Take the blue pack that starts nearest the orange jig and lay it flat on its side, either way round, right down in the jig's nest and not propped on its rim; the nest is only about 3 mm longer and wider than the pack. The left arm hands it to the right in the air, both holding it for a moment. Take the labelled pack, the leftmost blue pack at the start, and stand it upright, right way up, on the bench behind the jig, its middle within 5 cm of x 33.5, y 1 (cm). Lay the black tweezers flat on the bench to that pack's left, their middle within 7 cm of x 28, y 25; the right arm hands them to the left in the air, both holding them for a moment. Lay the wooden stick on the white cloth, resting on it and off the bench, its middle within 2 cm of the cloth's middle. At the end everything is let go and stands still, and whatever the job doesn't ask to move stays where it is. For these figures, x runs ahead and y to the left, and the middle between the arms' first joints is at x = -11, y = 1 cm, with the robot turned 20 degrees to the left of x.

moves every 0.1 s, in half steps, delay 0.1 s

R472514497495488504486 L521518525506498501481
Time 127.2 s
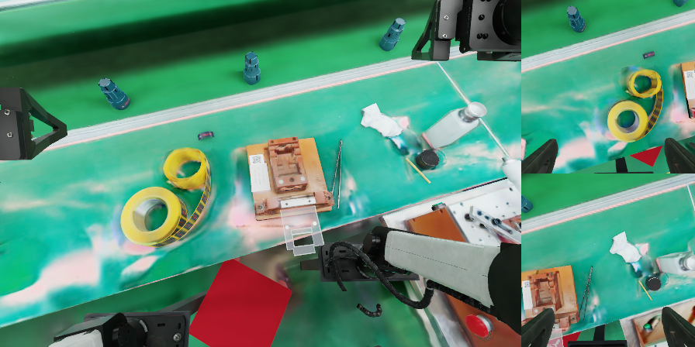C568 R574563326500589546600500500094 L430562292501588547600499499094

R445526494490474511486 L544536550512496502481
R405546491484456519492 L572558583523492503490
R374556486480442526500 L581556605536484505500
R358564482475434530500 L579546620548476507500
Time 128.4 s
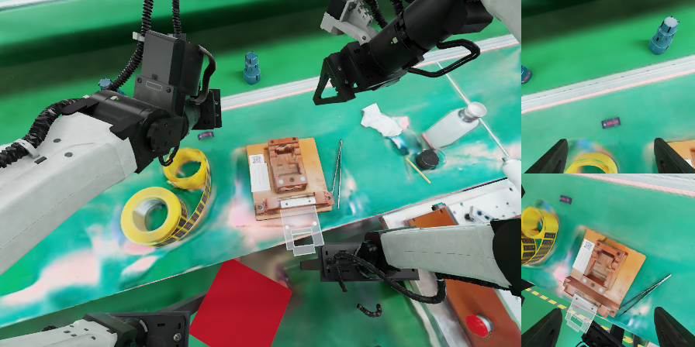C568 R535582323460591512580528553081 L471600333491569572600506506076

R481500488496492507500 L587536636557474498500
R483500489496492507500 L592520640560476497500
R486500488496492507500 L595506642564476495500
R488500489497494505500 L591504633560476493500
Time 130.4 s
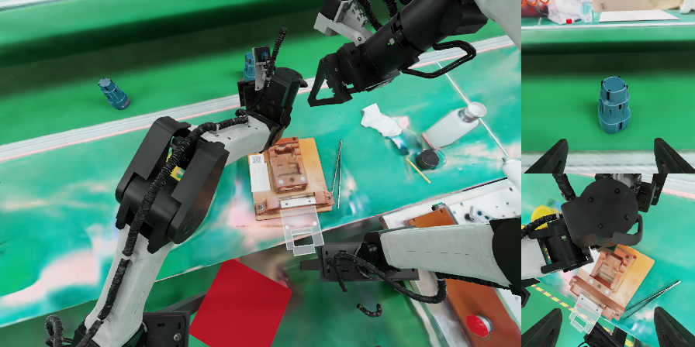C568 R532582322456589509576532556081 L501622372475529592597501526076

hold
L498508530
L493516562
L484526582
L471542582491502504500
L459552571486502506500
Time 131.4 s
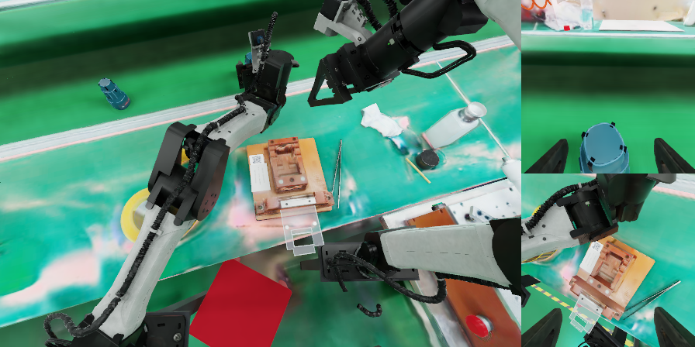C568 R532582322456589509576532556081 L499624390473524593596498528076

L496522503487506502500
L495522502489506503500
L495520502489506503500
L493520501490504502500
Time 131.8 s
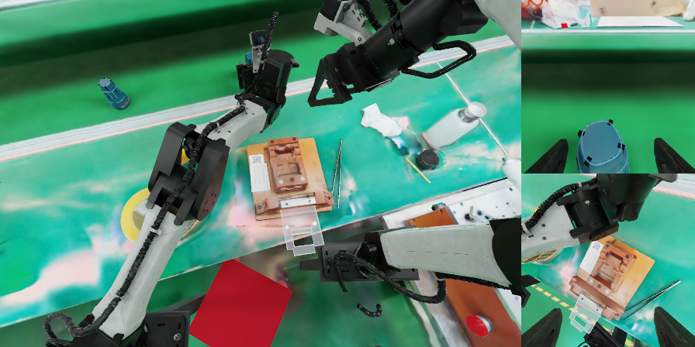C568 R532582322456589509576532556081 L500625390474526593596499527076

L490516502493502501500
L490510502
L493504501
hold
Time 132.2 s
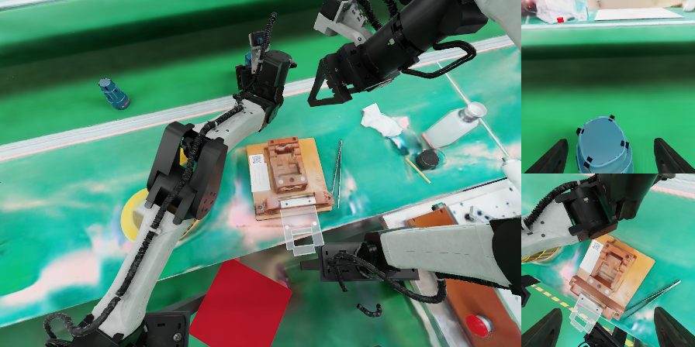C568 R532582322456589509576532556081 L499627390476530592597501525076

hold
hold
hold
L501500498500500500460
L501500498500500500460
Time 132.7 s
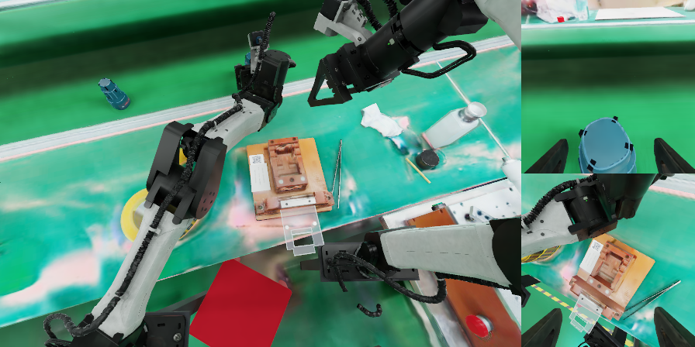C568 R532582322456589509576532556081 L498627390476530592597501525066

L501500498500500500460
L501500498500500500460
L501500498500500500461
L501500498500500500461
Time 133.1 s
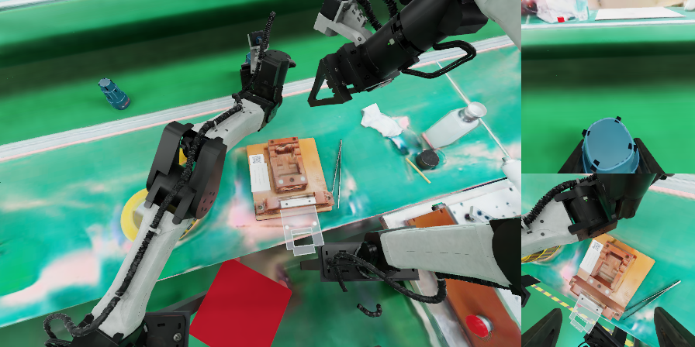C568 R532582322456589509576532556081 L498627390475530592597501525040

L501500498500500500461
L503470495499502497490
L505440491498504495490
L516422465492520480490
L525404443487532464490
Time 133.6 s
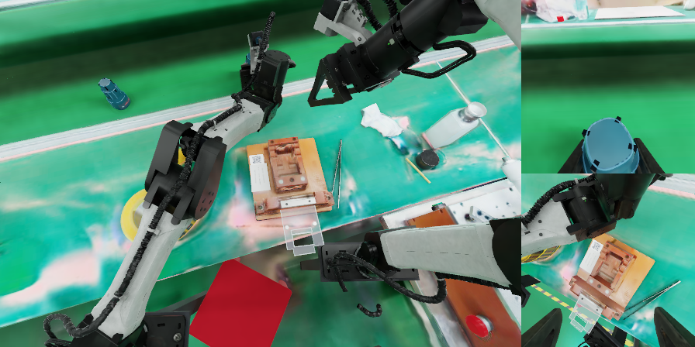C568 R532582322456589509576532556081 L498627389477531592597502524040

L537394425487544448490
L548386426490550436490
L559398420489554431490
L568400421489558426490
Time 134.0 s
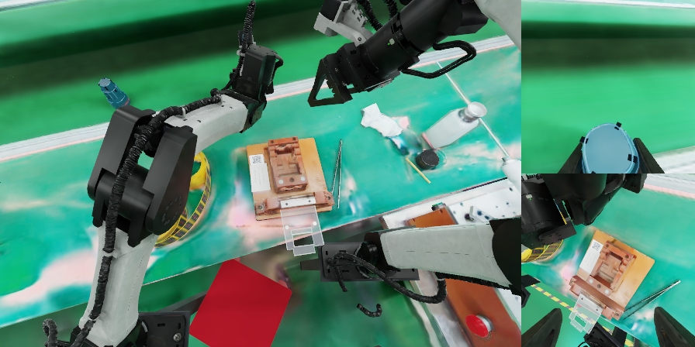C568 R532582322456589509576532556081 L499622376500546589599486507039

L567400422490558425490
L559392425492556424490
L557380426496554421490
L562372424497556419490
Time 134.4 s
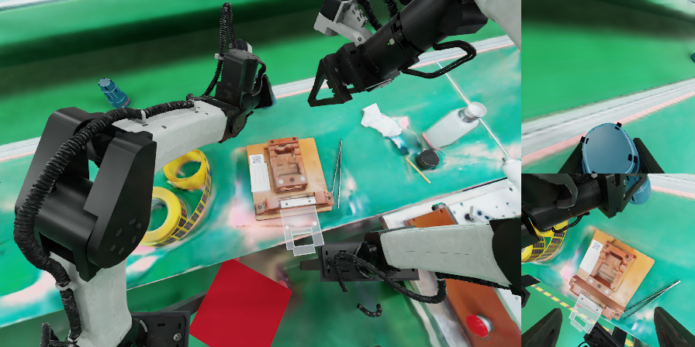C568 R532582322456589509576532556081 L506620361536555576589456489039

L566366421497558419490
L565364419499558420490
L560364414498558422490
L556364410498560422490
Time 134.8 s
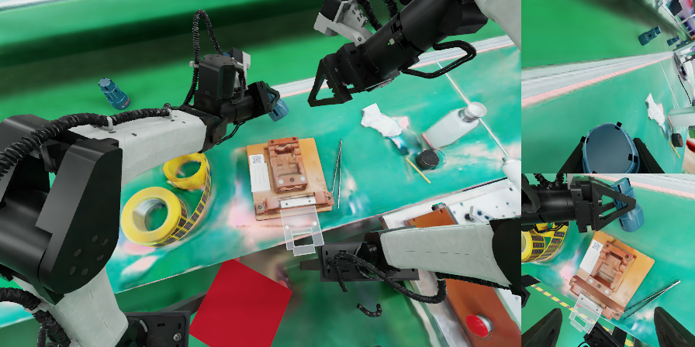C568 R532582322456589509576532556081 L512615348568545557565427479039

R499502502 L552364412499558425490
R496502503 L547366414501556428490
R496502503 L536372431506546440490
R496502503 L526384446512538452490
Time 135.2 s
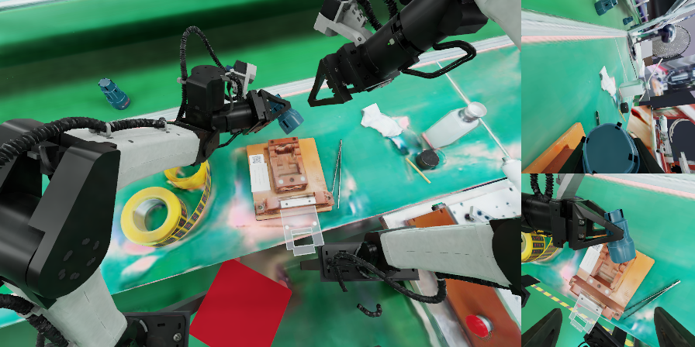C568 R532582322456589509576532556081 L519609336590525535534408478039

R496502503 L515404467515526467490
R496502503 L508424480514516478490
R496502503 L504442488514510487490
L501452494512506490490
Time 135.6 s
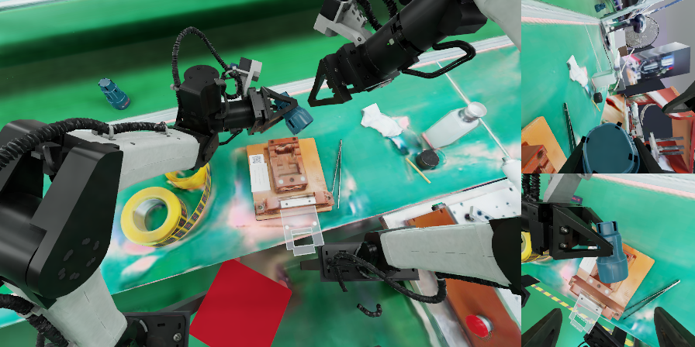C568 R532582322456589509576532556081 L521601331596512526518405476039

L500454496514506491490
L499456497514504491490
L499460497513504493490
L498468499509502496490
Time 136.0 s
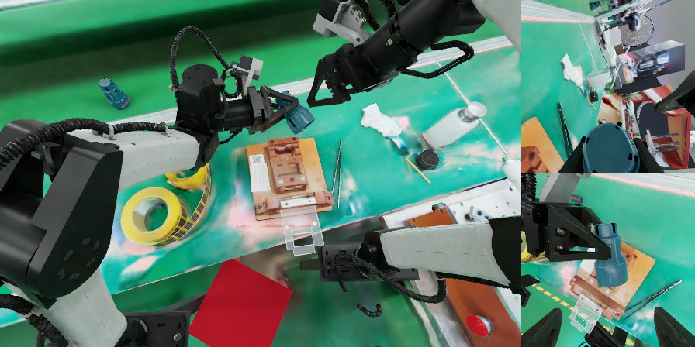C568 R532582322456589509576532556081 L522599330597509524515405474039

L497474501508500497490
L496478503505500498490
L498480504
L499488502
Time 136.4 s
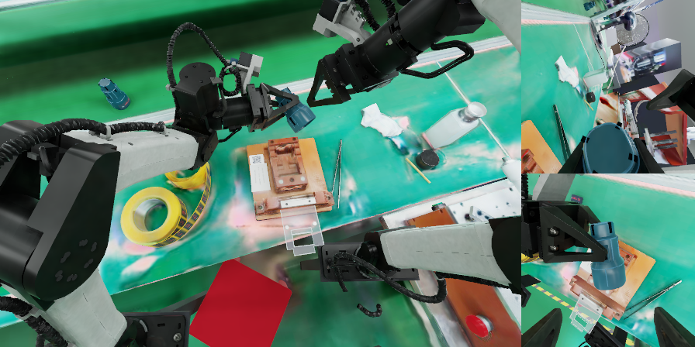C568 R532582322456589509576532556081 L521597330597507523513405471039

L501494503
hold
hold
hold
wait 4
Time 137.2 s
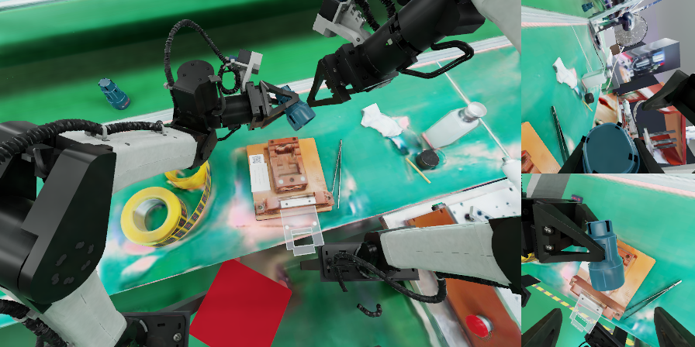C568 R532582322456589509576532556081 L521596330597506523513405470039

hold
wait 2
R496502503498488495500
R491502504497478489500
R483516507498474487500
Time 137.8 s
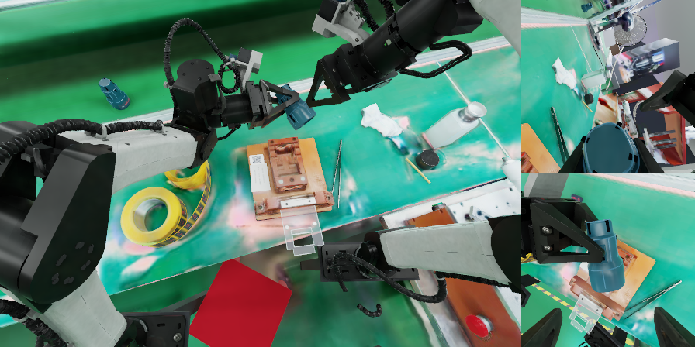C568 R531583323457590508576532557081 L521595330597506523513405470039

R480524503501474489500
R482534495502482492500
R483542498503488495500
R482552500502494496500
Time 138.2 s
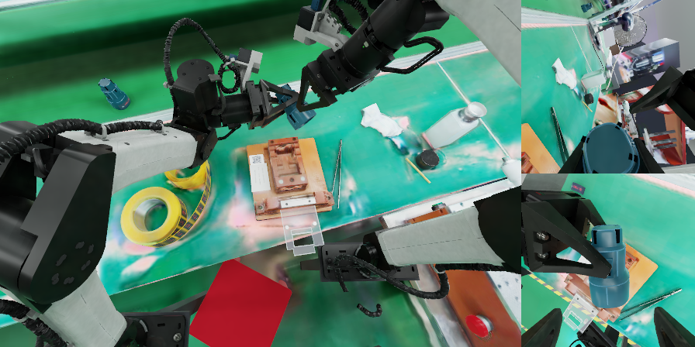C568 R528588323460592501571530564081 L521595330597506523513405470039

R481552506
R481542510
R483534511
R490518511506502501500
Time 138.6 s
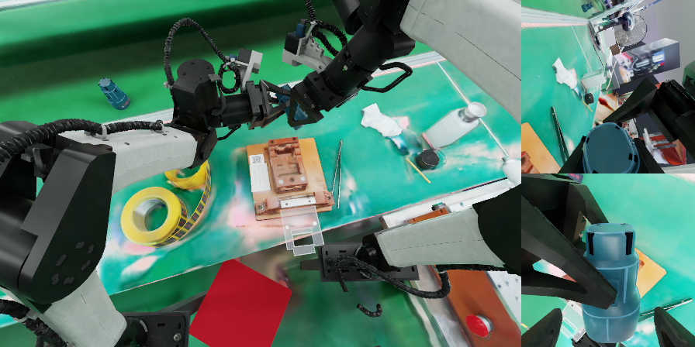C568 R524596323462592499570529566081 L521595330597506523513405470039

R495508509
R499500506
hold
hold
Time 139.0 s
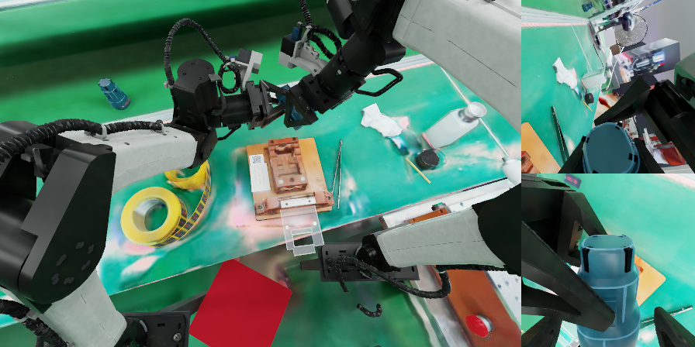C568 R523598324461592501570528566081 L521596330597506523513405471039

hold
hold
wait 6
R501498498500500500460
R501498498500500500460
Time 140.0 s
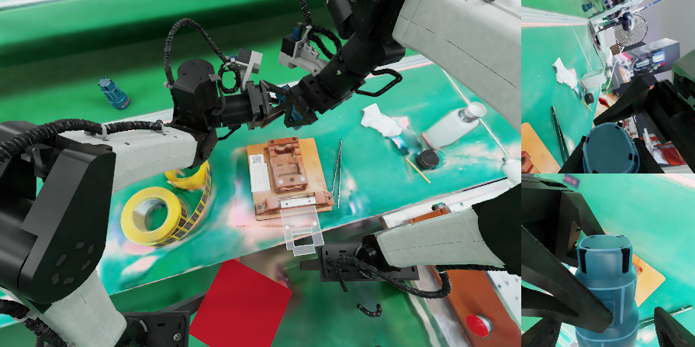C568 R523598324462592502570528566072 L521596330597506523513405471039

R501498498500500500460
R501498498500500500460
R501498498500500500460
R501498498500500500460
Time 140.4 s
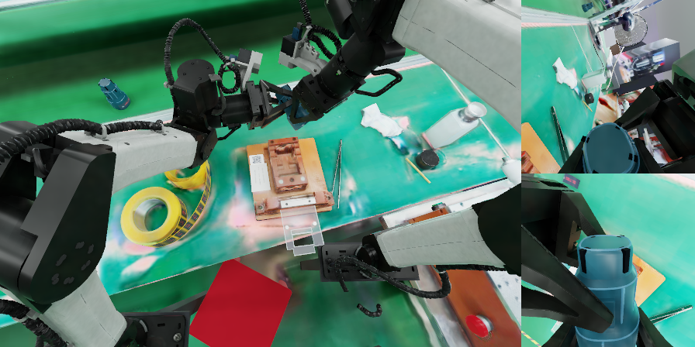C568 R523598324462592502570528566045 L521596330597506523513405471039

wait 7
L500500500500500500520
L500500500500500500520
L500500500500500500518
hold
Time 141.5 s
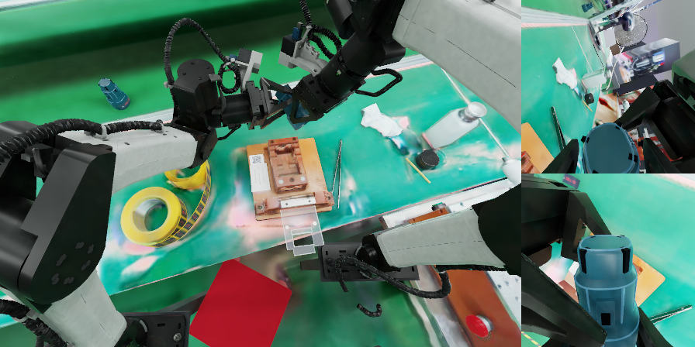C568 R523598324462592502570528566045 L521595330597506523513405470057

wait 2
L468500492
L437498483
R498510490500514496490 L406496476505500507500
R497522480500526491490 L391494468513504514500
R493538467500544482490 L416494467522508523500
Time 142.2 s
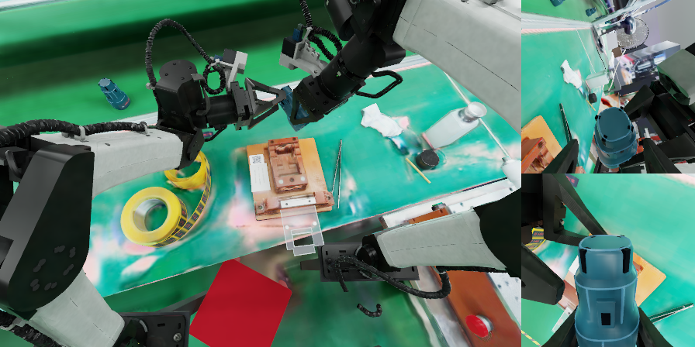C568 R524599322463593502572528564045 L512595331596507526515406469057

R490544468503560477490 L442506463525514529500
R490550472505572473490 L465524464524516535500
R493552478506580471490 L469530468522516536500
R497558489508578475490 L464522474528514542500
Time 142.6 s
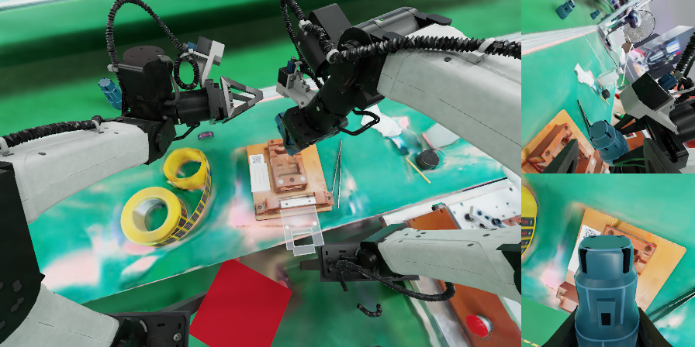C568 R521607312476597506587519546045 L502593329595516526527415454057

R500564496509572478490 L454514476535512545500
R504556509510554485490 L454512476538512549500
R503546520511538492490 L455516479536510548500
R500526527511524497490 L452522480536508552500
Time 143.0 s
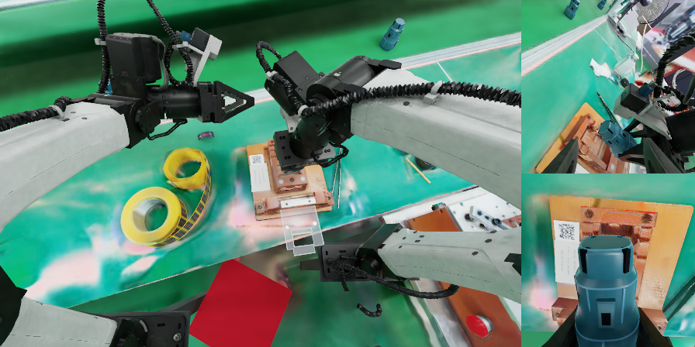C568 R522616306490599511598508520045 L497592328592530525540433437057

R499516524508514497490 L449526480537508555500
R496510521506508497490 L449522480538508556500
R499510515505504496490 L450516483539508554500
R500510513505502496490 L454514485537508551500
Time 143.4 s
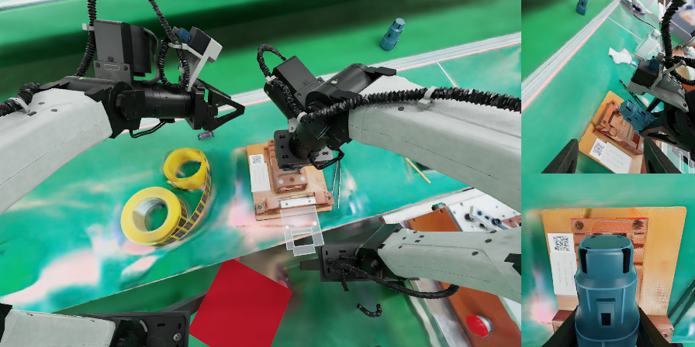C568 R522617308490598515599508514045 L491593327583546530550460423057

R499512511 L456512489533506549500
R500512509 L455512490535506550500
R502510505 L455512490538506553500
R502506501 L463510490532506546500
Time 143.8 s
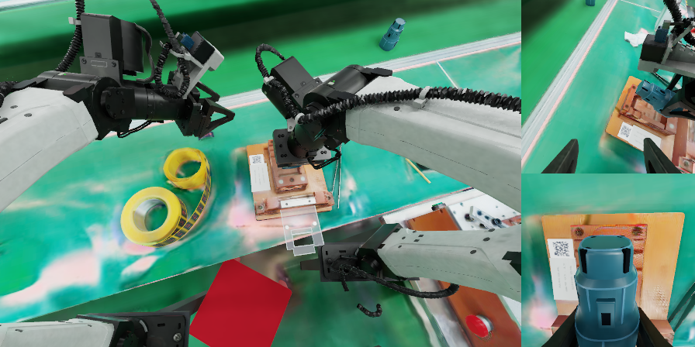C568 R521618309492598517599506513045 L486593326572558538553489416057

R502502501 L469516486523506539500
L480526483509502525500
L488534480498502517500
L493534478493500510500
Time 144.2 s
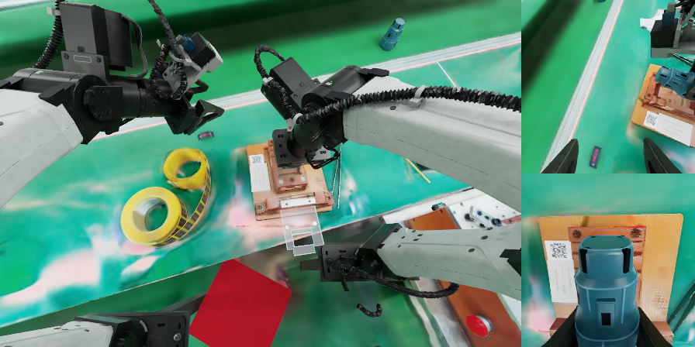C568 R521618310492598517599506513045 L482591328563562547552513415057

L499528479491500504500
L500526478490500502500
L503524477490500502500
L503520481491500500500
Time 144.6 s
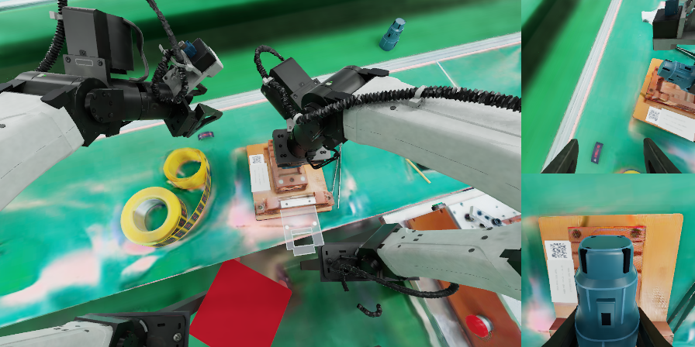C568 R522618310492598517599506513045 L481593327561564547551514415057

L502508488
L502502492
L502500496
hold
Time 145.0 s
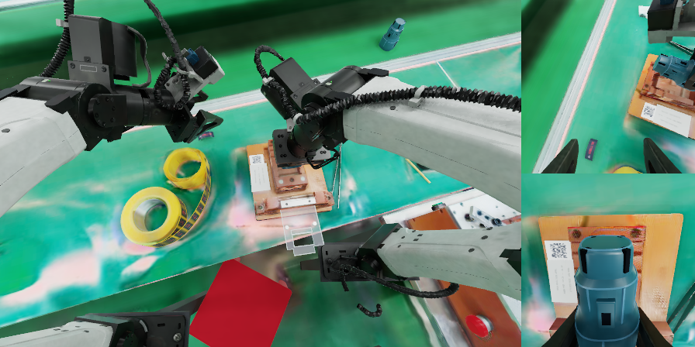C568 R522619310492598517599505513045 L481594325561565546551512415057

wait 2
R499506497496500498490
R497512496496498495490
R497514496494498495490
R496514498496498495490
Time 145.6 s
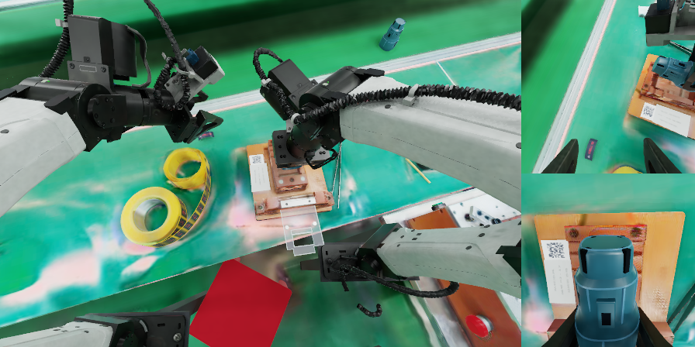C568 R522620310494599515599504513045 L481594325561565546551512415057

R496512500496498495490
R494510499496498495490
R494508495
R495504493498498499490
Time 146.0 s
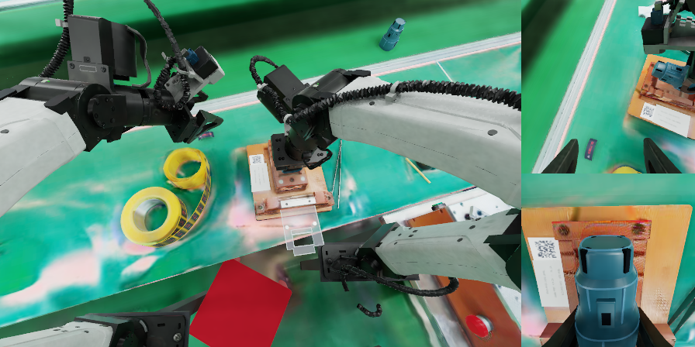C568 R522623309497599511599502513045 L481594325561565546551512415057

R495500493
R497500489
R499500484
R499500484
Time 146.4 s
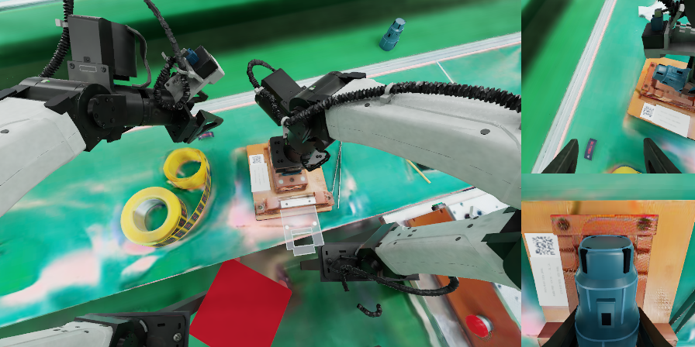C568 R522624308498599510599501514045 L481594325561565546551512415057

R498500487500502500490
R496502491498502499490
R498502490
R498508490495502497490
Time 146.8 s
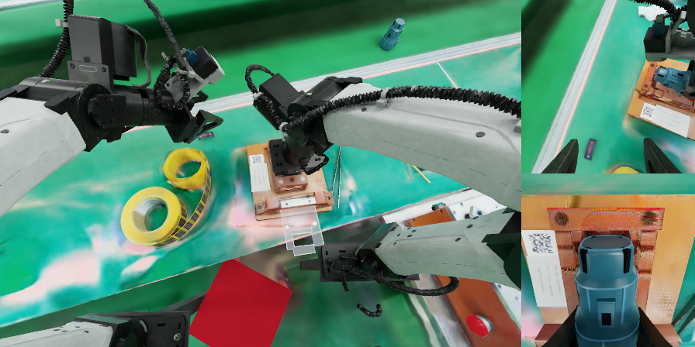C568 R522625307498599510599500514045 L481594325561565546551512415057

R498514490493500496490
R498514490493500496490
R498514490491500495490
R498514490489500494490
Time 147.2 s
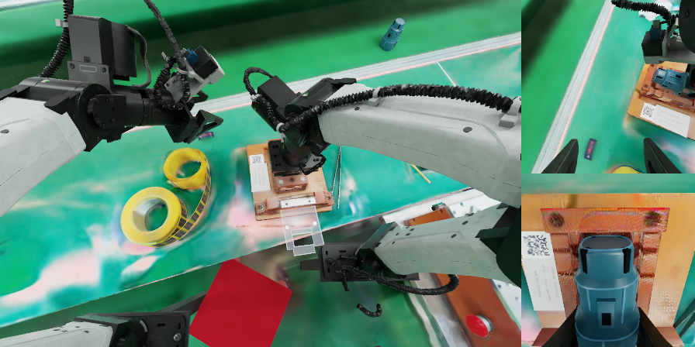C568 R521627307500600509599499514045 L481594325561565546551512415057

R498510490491500495490
R498516490489500494490
R498522490488500494490
R498522490489500494490
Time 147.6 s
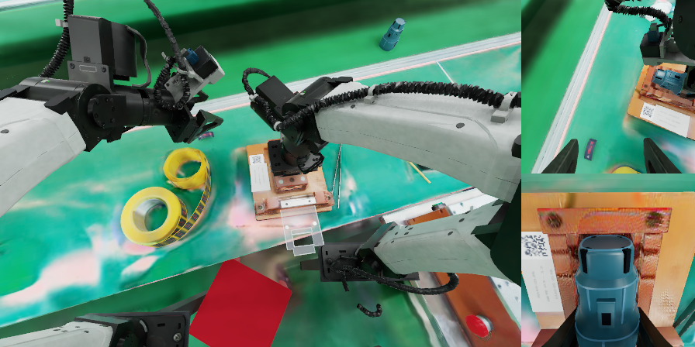C568 R521627307501600508599498514045 L481594325561565545551512415057

R500500500500500500490
R500500500
hold
hold
R500502500500500500523
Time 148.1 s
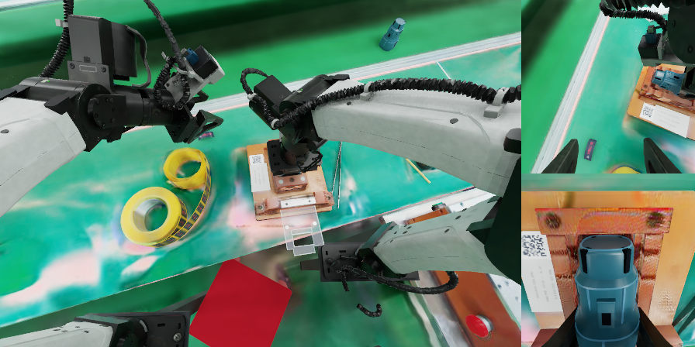C568 R521627307502600507599497514045 L481594325561565545551511415057

R500502500500500500523
R501502498500500500521
R483504498498498508500
R483504498498498508500
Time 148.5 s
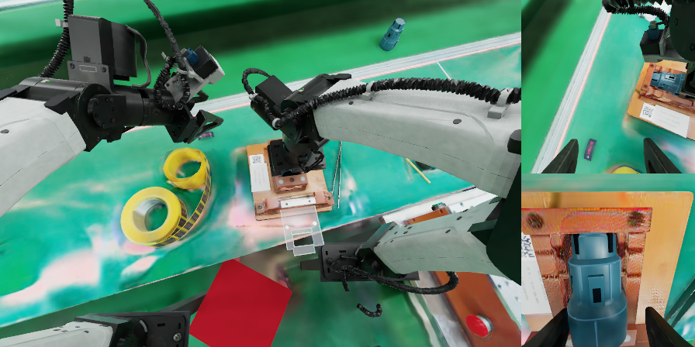C568 R524627307506599508599493513066 L481594325561565545551511415057

R483504498498498508500
R483504498498498508500
R483472498498498508500
R483440498498498508500
R492420503494502511500
R501406507494506512500
R527426505488510514500
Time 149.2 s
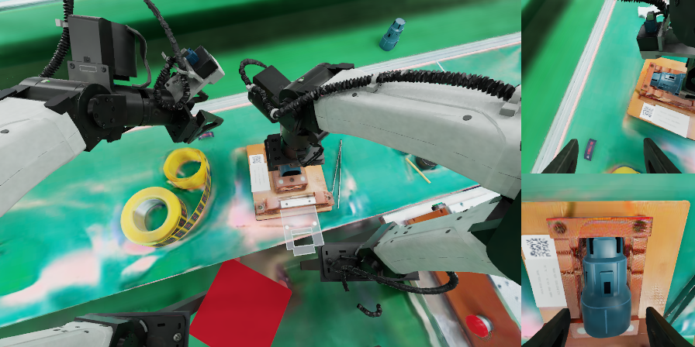C568 R522622309503600508599496513066 L481594325561565545551511415057

R549446501482514513500
R562466503480514512500
R560472506480514512500
R558480514482512513500
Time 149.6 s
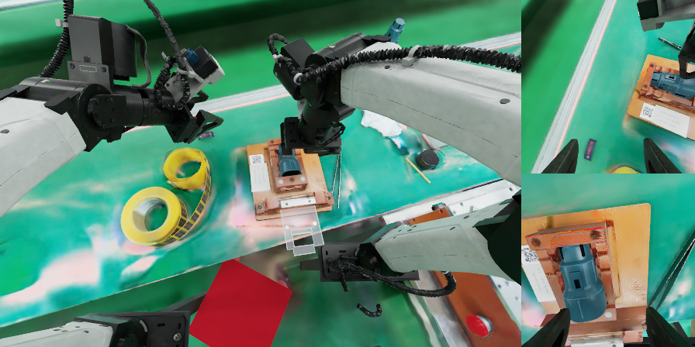C568 R530617312500600501600500501066 L481594325561565545551511415057

R558488519480512512500
R553498516481510510500
R547508513480506508500
R543512513481506506500
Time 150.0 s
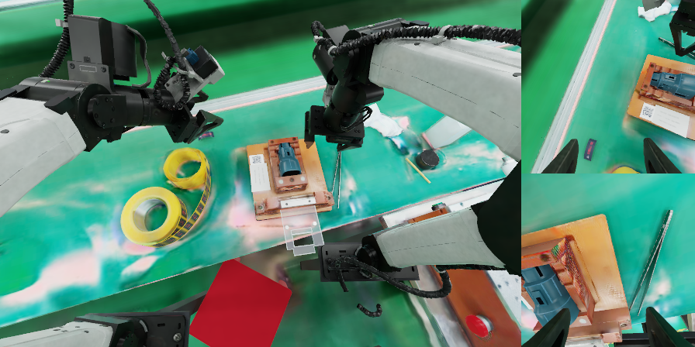C568 R541618316497600494599502489066 L481594325561565545551511415057

R545514517484506505500
R547518522485508503500
R551522524486510502500
R545530526488508501500
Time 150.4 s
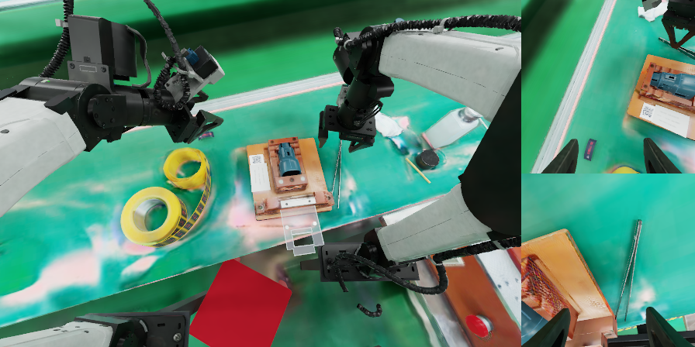C568 R550624319497599485598501482066 L481594325561565545551511415057

R541538526492506498500
R525540522
R515540519
R507526513
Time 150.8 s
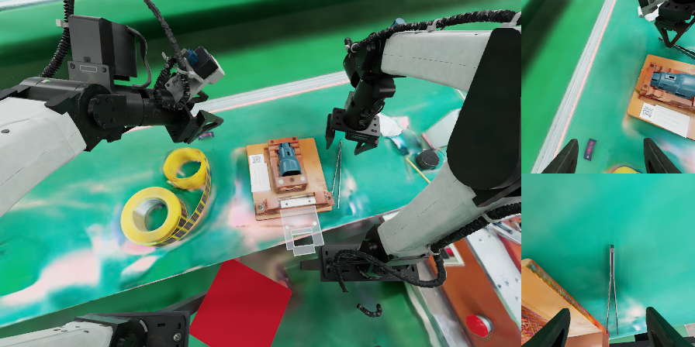C568 R556631321496598480597499477066 L481594325561565545551511415057

R505516503
R507506499
R506504497
R506502492
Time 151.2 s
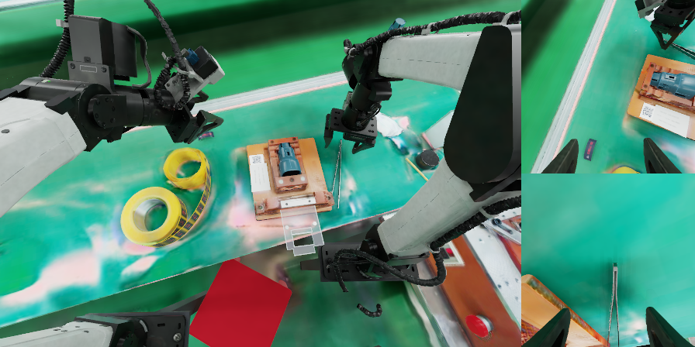C568 R556633323496598482597500478066 L481594325561565545551511415057

R506502492
R504502493
R501502494
R501500494
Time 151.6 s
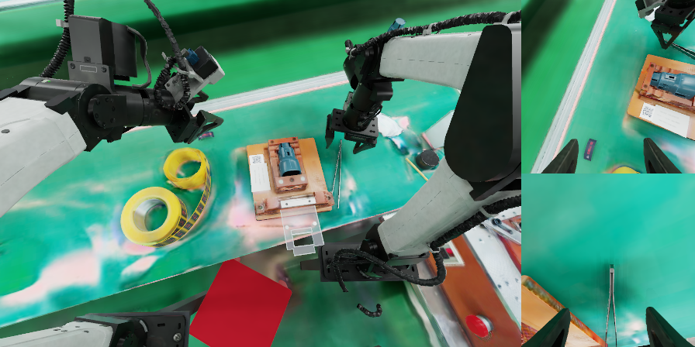C568 R556634323496598482598500478066 L481594325561565545551511415057

R500498496
R500498496
R500498496
R500498496
R500498496
R500498496
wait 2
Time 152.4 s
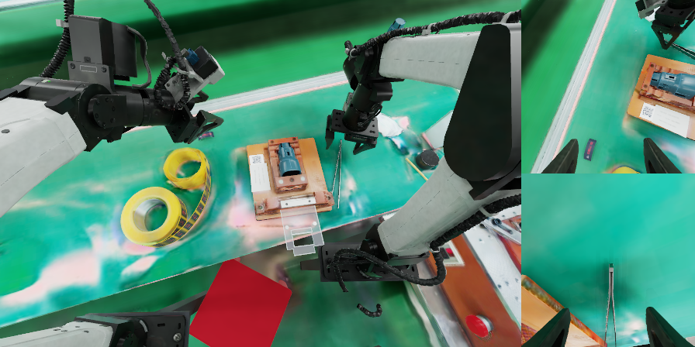C568 R556634323496598481598499479066 L481594325561565545551511415057

hold
hold
hold
hold
R502512501500500500472
